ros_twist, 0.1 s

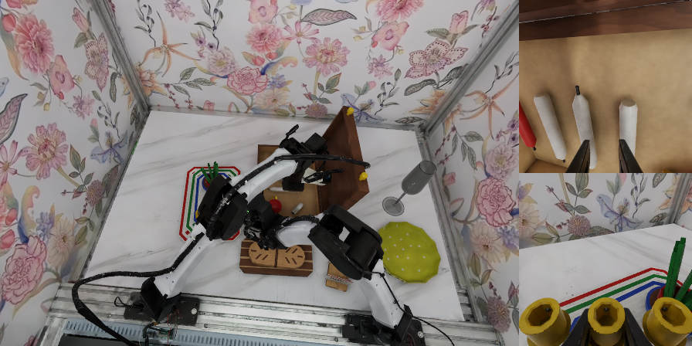R 296 214 97, 33 92 -19, 94 -34 0, 26. L 418 -35 59, 27 -1 -96, -96 0 -27, 25. Camera -101 41 899, 54 4 -84, 9 -100 2

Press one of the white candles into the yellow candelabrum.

right_twist: {linear: {x: 0.004, y: -0.004, z: 0.000}, angular: {x: 0.00, y: 0.00, z: 0.00}}
right_gripper: {position: 0.012}
left_twist: {linear: {x: 0.000, y: 0.000, z: 0.000}, angular: {x: 0.00, y: 0.00, z: 0.00}}
left_gripper: {position: 0.024}
